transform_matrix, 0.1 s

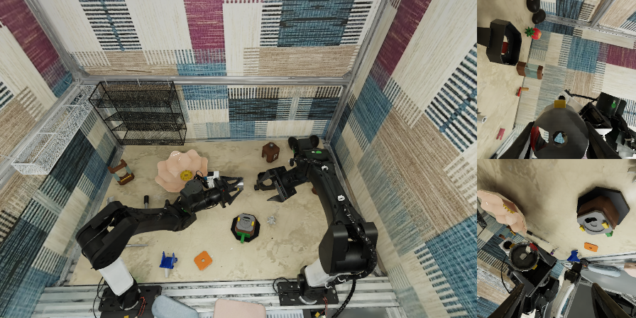R 285 -174 220, 8 69 -72, -82 -37 -44, 66. L 326 -79 194, 46 -89 -6, 19 3 98, 48. Camera -132 -73 893, 64 -1 -77, -3 -100 -1
right matrix: 0.571 -0.817 0.080 0.285 -0.624 -0.368 0.689 -0.174 -0.534 -0.444 -0.720 0.220; gripper: 0.066
left matrix: 0.869 0.186 0.458 0.326 0.462 0.026 -0.887 -0.079 -0.177 0.982 -0.064 0.194; gripper: 0.048

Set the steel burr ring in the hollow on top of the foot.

right matrix: 0.405 -0.912 0.069 0.311 -0.446 -0.131 0.885 -0.153 -0.798 -0.390 -0.460 0.243
left matrix: 0.856 0.184 0.482 0.320 0.458 0.160 -0.874 -0.077 -0.238 0.970 0.053 0.218; gripper: 0.036
